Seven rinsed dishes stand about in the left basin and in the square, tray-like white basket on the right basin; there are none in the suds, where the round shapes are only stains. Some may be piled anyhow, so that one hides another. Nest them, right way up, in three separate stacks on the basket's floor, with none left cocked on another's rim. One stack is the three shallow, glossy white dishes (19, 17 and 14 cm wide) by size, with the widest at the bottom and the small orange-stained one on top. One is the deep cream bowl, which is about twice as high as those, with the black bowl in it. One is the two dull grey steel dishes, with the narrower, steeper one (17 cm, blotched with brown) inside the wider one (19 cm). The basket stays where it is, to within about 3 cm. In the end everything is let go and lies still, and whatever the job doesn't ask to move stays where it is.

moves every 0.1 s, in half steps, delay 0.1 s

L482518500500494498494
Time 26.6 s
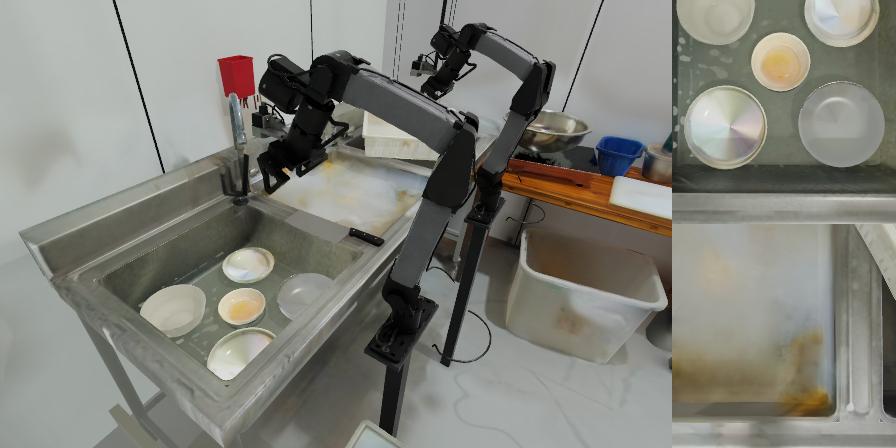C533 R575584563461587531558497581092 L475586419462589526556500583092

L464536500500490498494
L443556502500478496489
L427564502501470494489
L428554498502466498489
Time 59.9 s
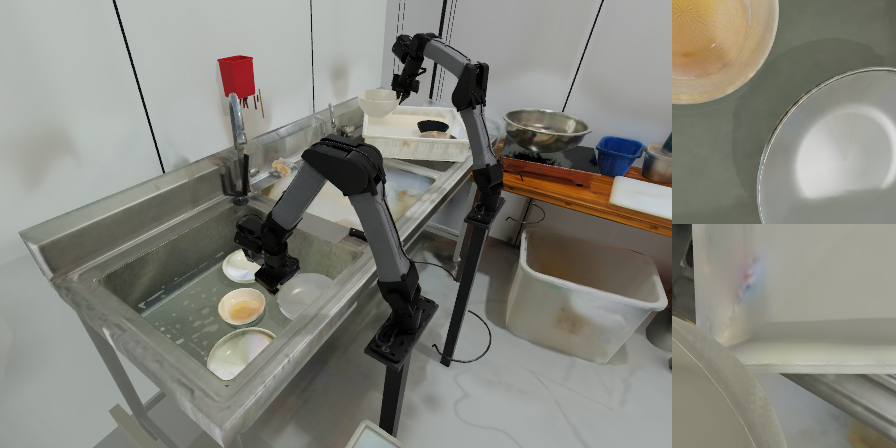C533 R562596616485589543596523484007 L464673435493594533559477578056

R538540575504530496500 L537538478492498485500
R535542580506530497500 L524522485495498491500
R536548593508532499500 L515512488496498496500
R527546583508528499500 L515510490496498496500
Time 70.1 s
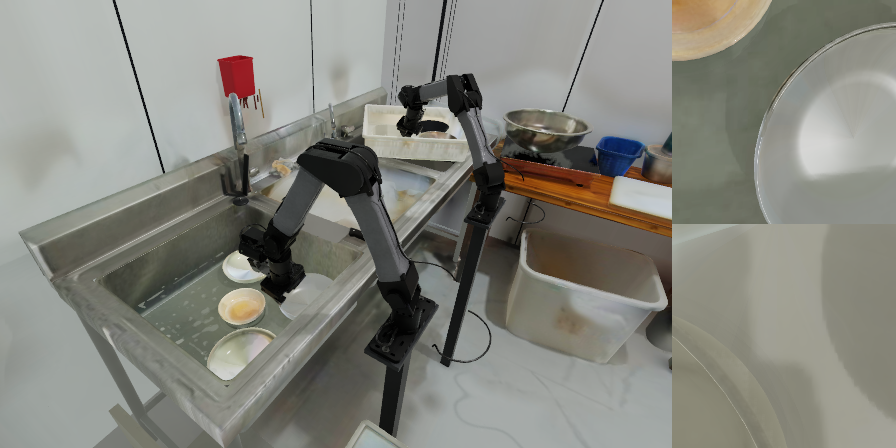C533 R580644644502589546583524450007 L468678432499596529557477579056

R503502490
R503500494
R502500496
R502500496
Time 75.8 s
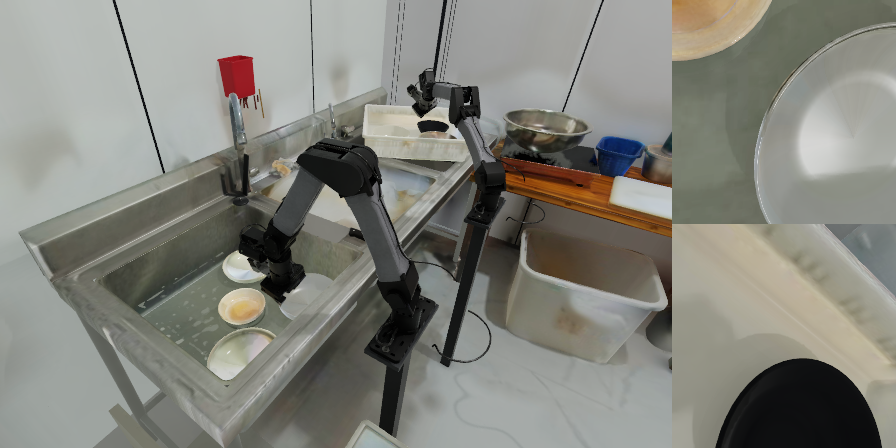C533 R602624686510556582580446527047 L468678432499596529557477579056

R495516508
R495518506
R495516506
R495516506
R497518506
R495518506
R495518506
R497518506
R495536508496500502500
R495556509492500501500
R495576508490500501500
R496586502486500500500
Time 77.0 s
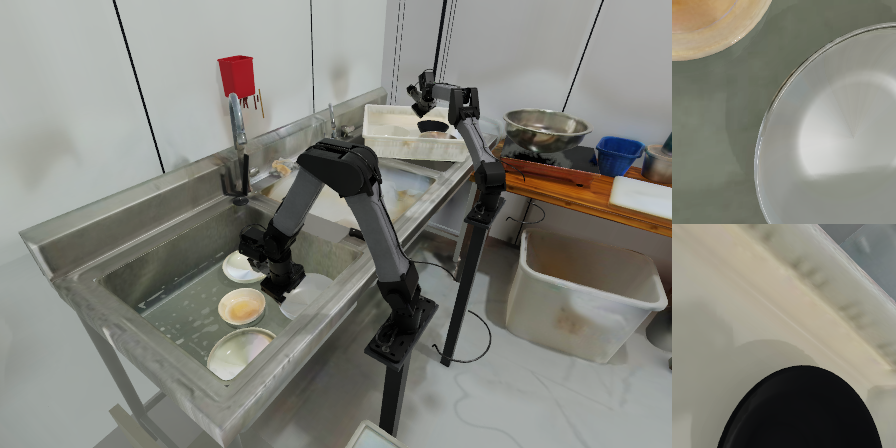C533 R602627688510557582580446528047 L468678432499596529557477579056

R496580498484500500500
R496564498488500501500
R496558498488500501500
R496550496490500501500
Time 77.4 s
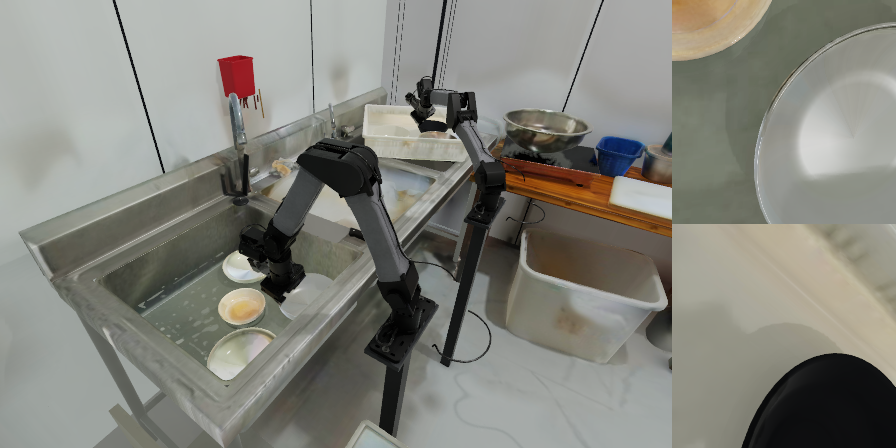C533 R602635688510560579579447530047 L468678432499596529557477579056

R496546498492500501500
R496546498492500501500
R496548498492500501500
R496544498492500501500
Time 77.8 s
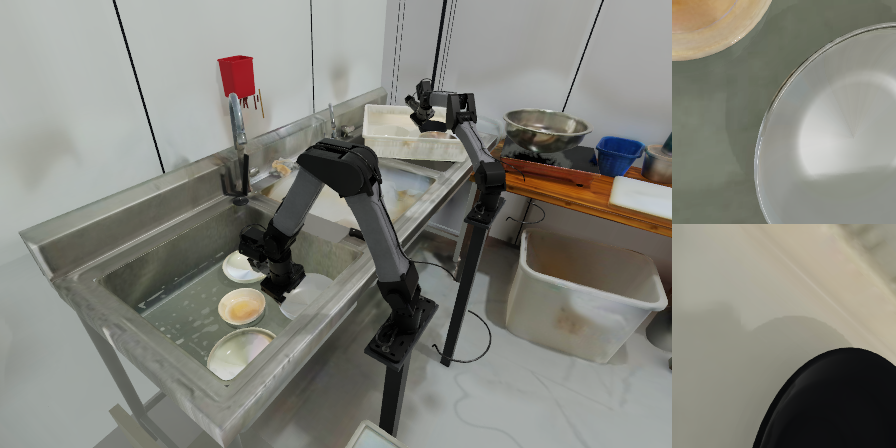C533 R602638688511562578579447531047 L468678432499596529557477579056

R498540496492500501500
R499538494492500501500
R499534492494500501500
R499534492494500501500
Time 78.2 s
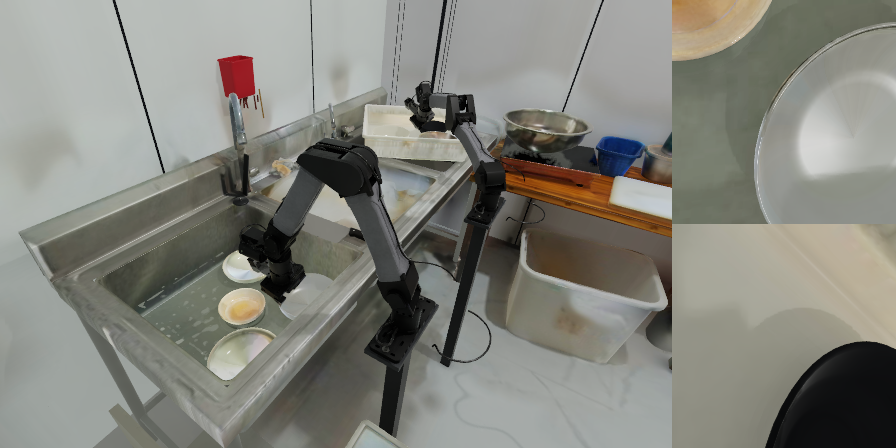C533 R602640687511563577579447532047 L468678432499596529557477579056

R499534492494500503500
R498520498
R498514500
R498514500
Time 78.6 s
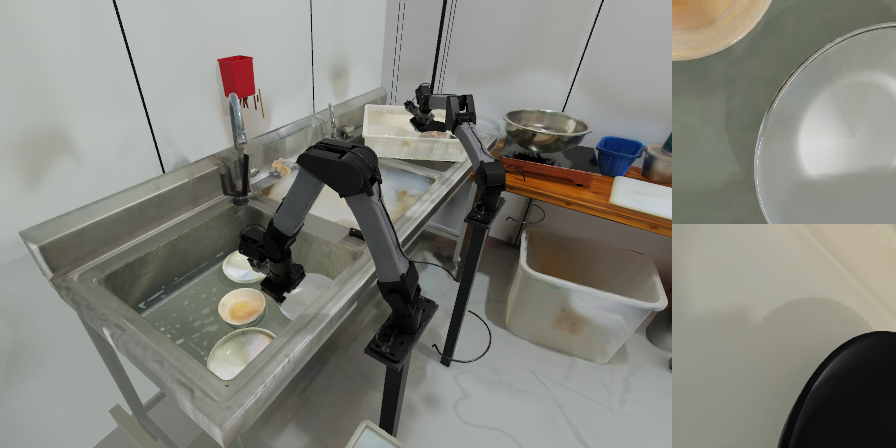C533 R602643687511564576579448533047 L468678432499596529557477579056

R498514500
R498514500
R498514500
R498514500
R498514500
R498514500
R498512500
R498512498
R498512498
R498514498
R498510500
R498508500
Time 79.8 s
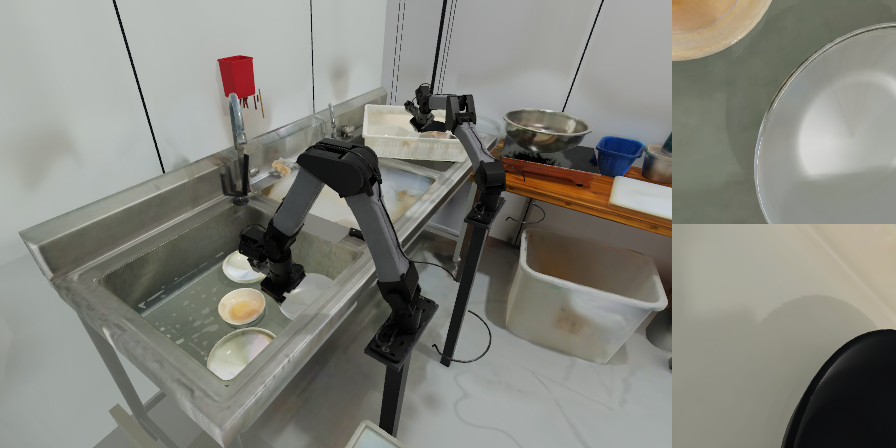C533 R602643686510565575579448534047 L468678432499596529557477579056

R498508500
R498508500
R498508500
R498508500
R498508500
R498508500
R498508500
R498508500
R498508500
R498506502
R498504502
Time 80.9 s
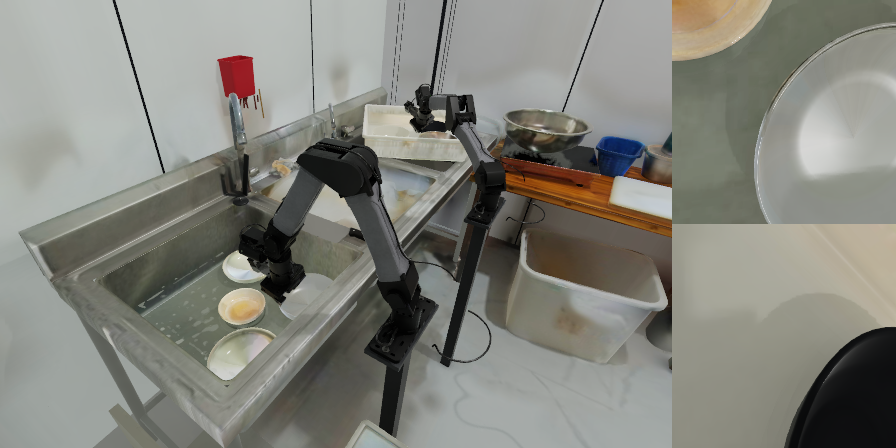C533 R602644686510565575578448534047 L468678432499596529557477579056

hold
R498504502
R500504502
R500504502
hold
R500504502
R500504500
R500504500
R498504500500500500494
R500500502500500500494
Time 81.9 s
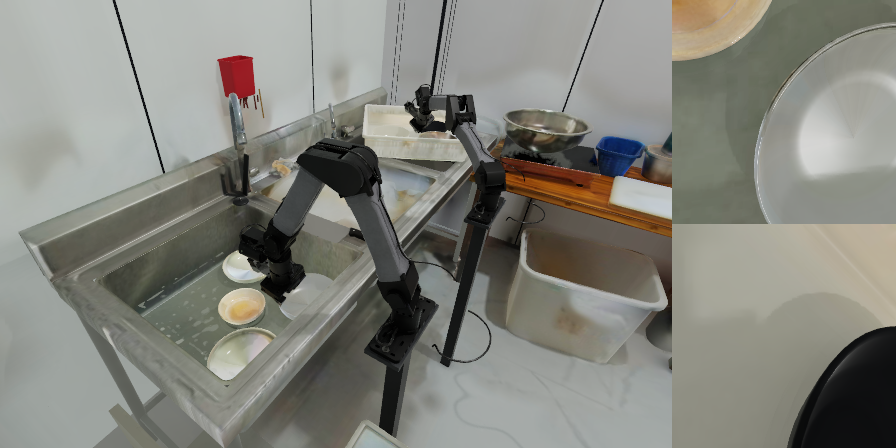C533 R602644686510565575579449534045 L468678432499596529557477579056

R500500502500500500489
R500500502500500500489
R500500502500500500489
R500500502500500500489
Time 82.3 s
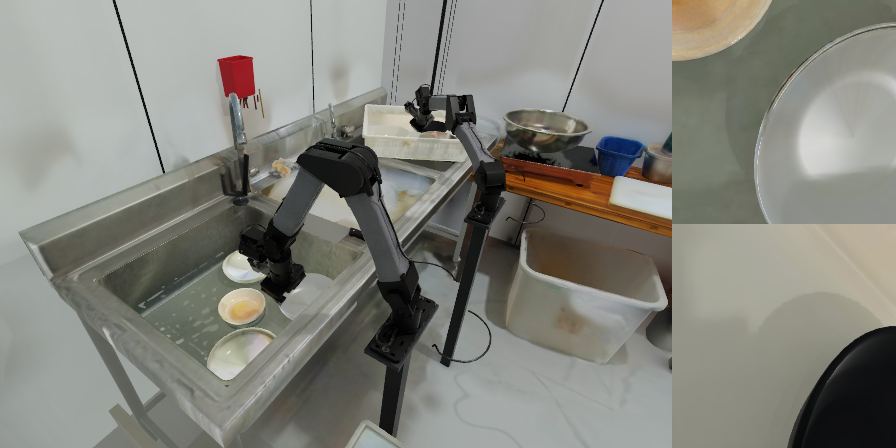C533 R602644686510565575579449534029 L468678432499596529557477579056

R500500502500500500489
R500498502500500500489
R500500500500500500489
R500506498498500500491
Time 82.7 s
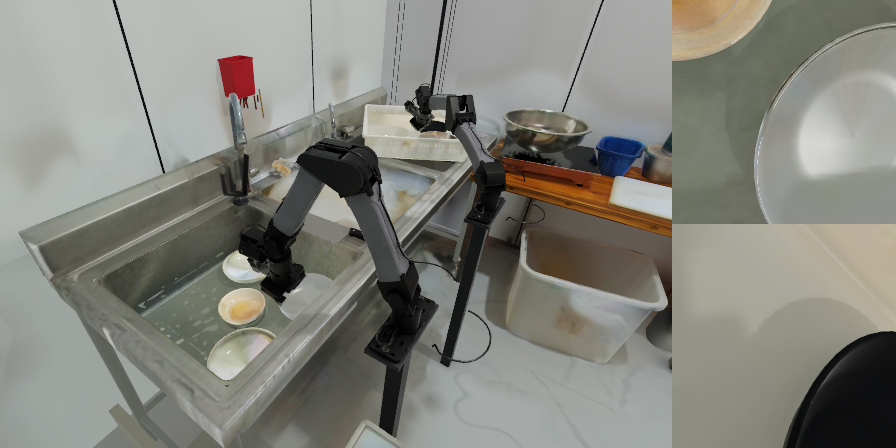C533 R602643687510564576579449533012 L468678432499596529557477579056

R500510496498500500493
R502508496498502500495
R500508496498502500495
R500508496498502498495
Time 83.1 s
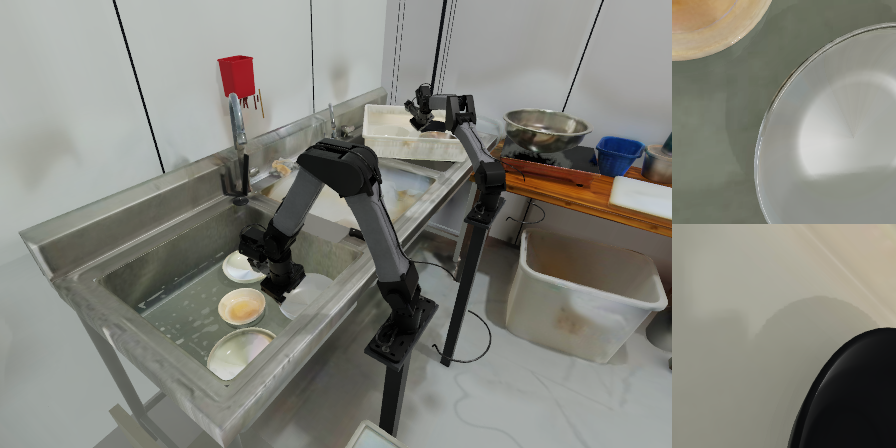C533 R601643687509564576579449533005 L468678432499596529557477579056

R502508496498500498495
R502482496502500498504
R502454496506500499500
R502410498514500500500
R502364498522500502500
R492324483524502503500
R492326483524502503500
R493334489524502501500
R490316481526502501500
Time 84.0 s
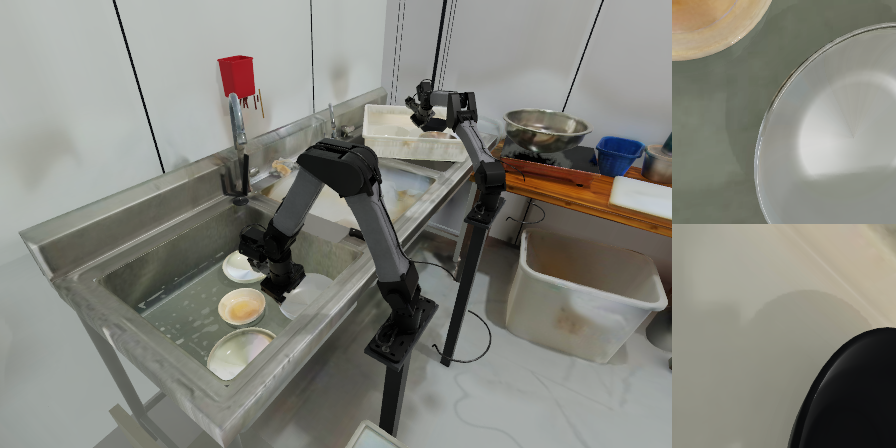C533 R601635685508563577580450533005 L468678432499596529557477579056

R490346481522502498500
R473340457514496498500
R472346465516496498500
R475358471518496498500
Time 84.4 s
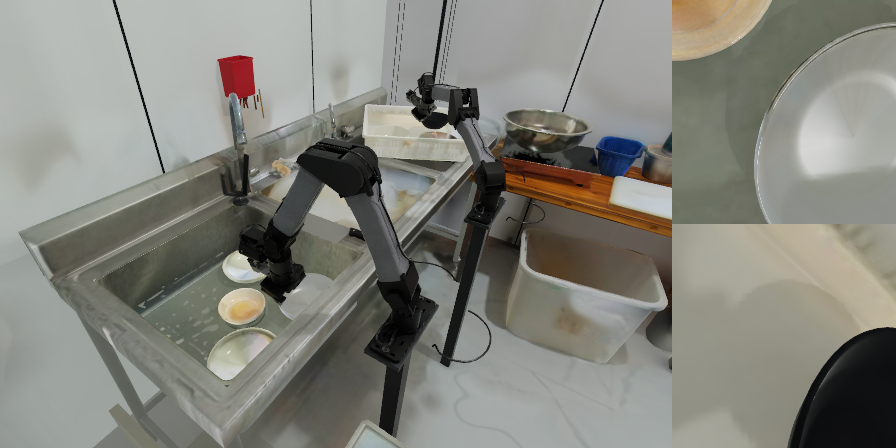C533 R600629682507565576580451535005 L468678432499596529557477579056

R465354456512492497500
R462362445506478497500
R469368452508480497500
R465360452510468499500
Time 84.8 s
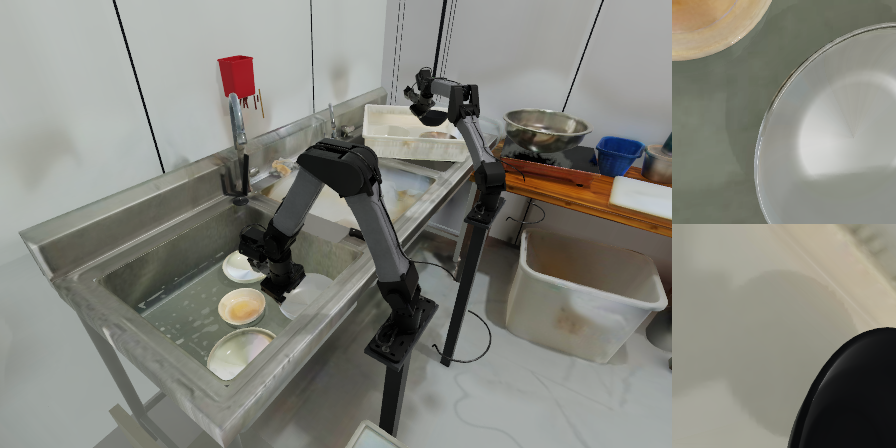C533 R596625677503569572578453542005 L468678432499596529557477579056

R461364449512458499500
R458376443510446499500
R456390439512440499500
R454398441514436500500
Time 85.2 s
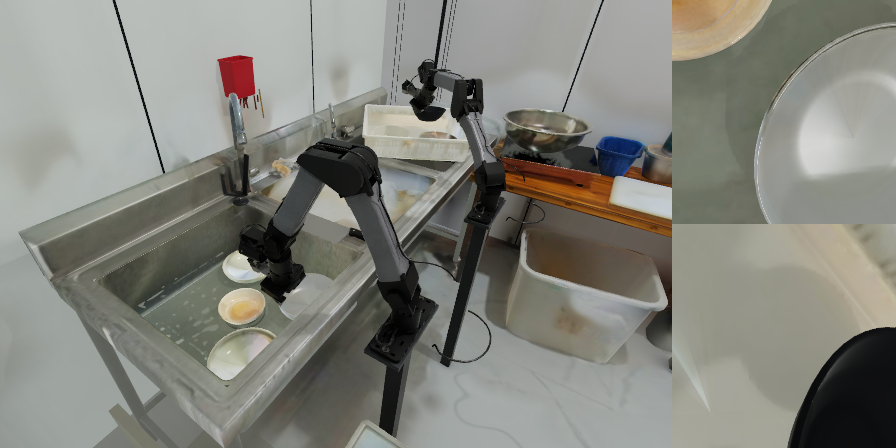C533 R590618670487571569569456558005 L468678432499596529557477579056

R460404443516436502500
R463402450520436502500
R464402448520436504500
R462404445520434504500
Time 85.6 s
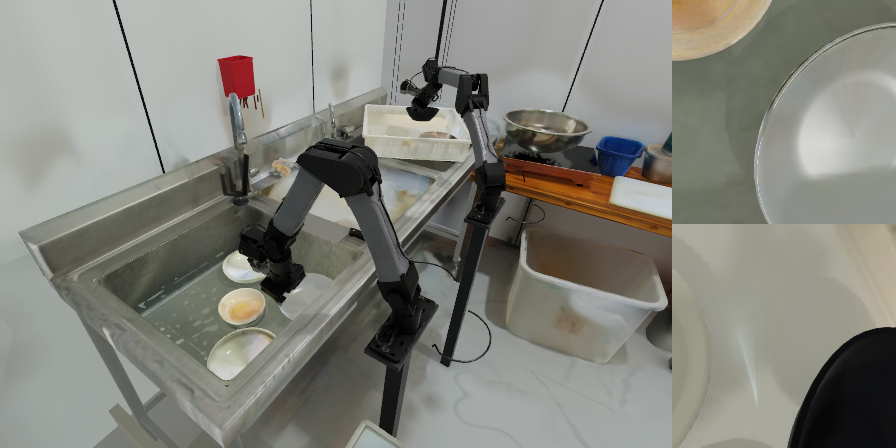C533 R586617663468572561552460575005 L468678432499596529557477579056

R458404441520434504500
R457406437519432506500
R457402437521432506500
R455398439521430508500
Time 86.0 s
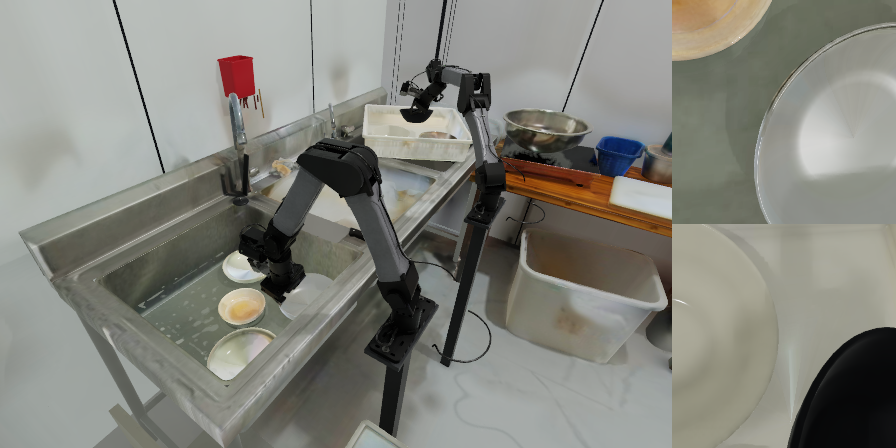C533 R581617656451573548530463588005 L468678432499596529557477579056

R454406441525430509500
R454432441523430509500
R455474435517430508500
R455490433515432508500
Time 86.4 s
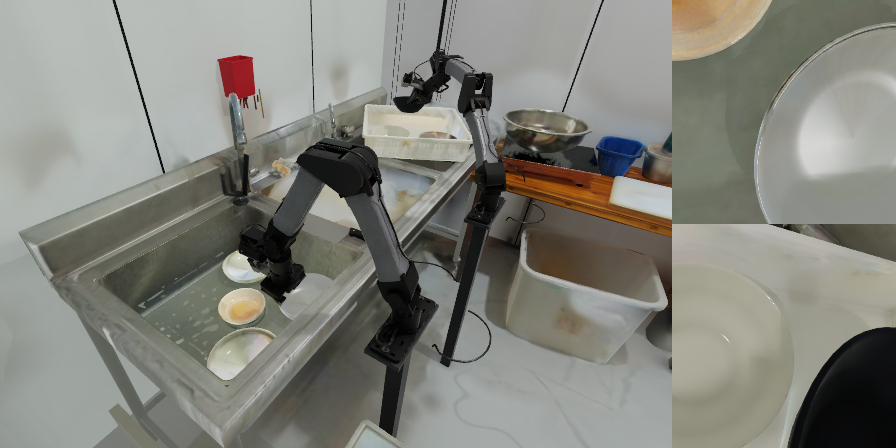C533 R577606650436567538506455589005 L468678432499596529557477579056

R455488433519432508500
R455476433525434511500
R450472428527432513500
R444474423527432513500
